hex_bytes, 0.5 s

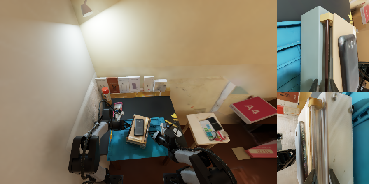R 75 811 360, -67 40 63, 43 90 -11, 20. L -88 794 408, 73 62 29, 68 -71 -19, 17. Camera 899, -1 73 69, 100 1 0

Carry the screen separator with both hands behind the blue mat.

8047F98058088057FBCBA7F8800805800800800D31
